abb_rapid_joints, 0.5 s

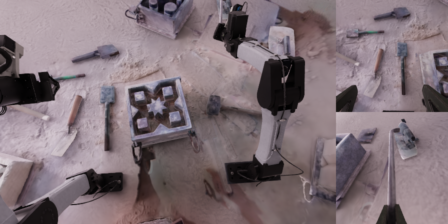R joints 5 138 101 2 6 21, 647 -270 98, 83 -3 -56, -20 -95 -24, 11. L joints 14 78 101 -84 6 10, 278 360 348, 49 1 -87, 3 -100 1, 92. Camera 60 26 773, 28 -2 -96, -7 -100 0
T_ROB_R: MoveAbsJ [5.2,137.9,101.4,2.2,6.0,20.8], vmax, fine, tool0;
T_ROB_R: g_MoveTo 11.5;
T_ROB_L: MoveAbsJ [13.8,77.5,100.5,-84.0,6.4,10.4], vmax, fine, tool0;
T_ROB_L: g_MoveTo 92.2;

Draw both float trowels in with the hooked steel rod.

T_ROB_R: MoveAbsJ [5.0,145.2,103.9,6.3,4.8,21.2], vmax, fine, tool0;
T_ROB_R: g_MoveTo 0.0;
